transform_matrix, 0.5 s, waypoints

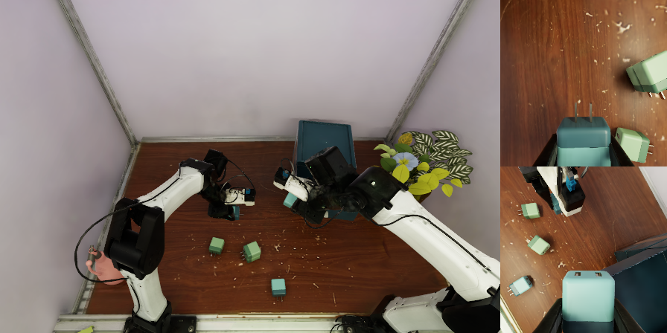R 258 -74 276, 41 37 -84, 85 -48 20, 40. L 323 113 106, -1 -41 -91, -100 3 0, 40. Camera -122 48 893, 63 1 -78, 1 -100 0
right matrix: 0.328 0.852 0.407 0.258 0.795 -0.482 0.368 -0.074 0.510 0.203 -0.836 0.276; gripper: 0.040
left matrix: -0.024 -1.000 -0.009 0.323 -0.911 0.026 -0.411 0.113 0.412 -0.002 -0.911 0.106; gripper: 0.040

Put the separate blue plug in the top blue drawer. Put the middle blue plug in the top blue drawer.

right matrix: 0.255 0.854 0.453 0.368 0.809 -0.445 0.384 -0.135 0.530 0.269 -0.805 0.279; gripper: 0.026
left matrix: -0.022 -1.000 -0.010 0.323 -0.912 0.024 -0.409 0.113 0.410 0.000 -0.912 0.104; gripper: 0.025
